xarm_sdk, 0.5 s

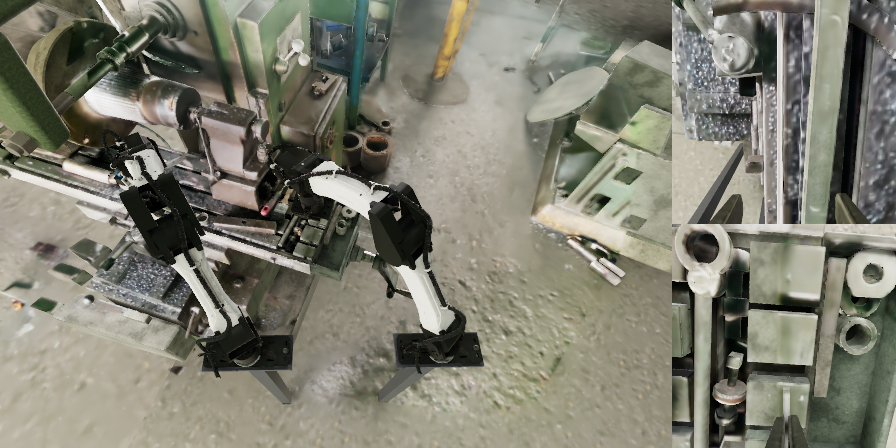R 351 68 65, 22 -8 -97, -27 -96 1, 3. L 389 499 59, 12 25 -96, 94 -33 3, 53. Camera -194 47 901, 53 -3 -85, -2 -100 3
right.set_servo_cartesian([351.3, 68.5, 65.3, 179.1, -13.4, -15.4])
right.set_gripper_position(24)
left.set_servo_cartesian([388.8, 499.3, 58.6, 178.1, -15.9, 71.2])
left.set_gripper_position(481)

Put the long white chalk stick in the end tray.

right.set_servo_cartesian([351.4, 68.4, 62.2, 178.9, -13.4, -15.6])
right.set_gripper_position(0)
left.set_servo_cartesian([399.9, 500.6, 83.9, 174.5, -19.0, 72.1])
left.set_gripper_position(489)
